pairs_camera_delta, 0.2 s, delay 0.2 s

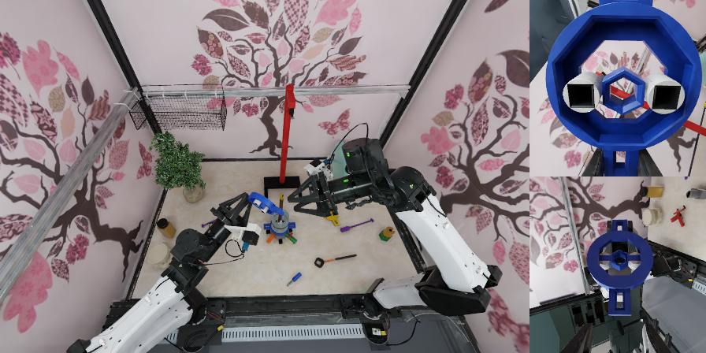R 79 66 532, -90 31 29, 43 62 66, 40. L -53 67 613, 62 -74 27, 42 60 68, 24. Camera 894, -1 -65 -76

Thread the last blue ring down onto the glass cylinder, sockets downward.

R: position x=+0 y=+0 z=+0 rotation rx=+0.3 ry=-0.1 rz=-0.1 grip=+1 | L: position x=-1 y=+0 z=+1 rotation rx=-0.2 ry=+0.2 rz=-0.5 grip=-24
